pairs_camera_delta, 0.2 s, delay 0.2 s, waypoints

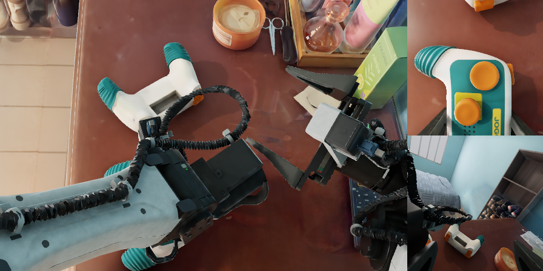R 83 -31 557, -86 -49 15, 49 -87 -3, 89. L -59 95 695, -20 6 98, 95 -23 21, 63. Camera 703, 7 -44 -89

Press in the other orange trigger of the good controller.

R: position x=+0 y=-1 z=-1 rotation rx=+0.2 ry=+0.1 rz=+0.1 grip=+1 | L: position x=+0 y=+0 z=+1 rotation rx=-0.6 ry=+0.1 rz=-0.7 grip=+28
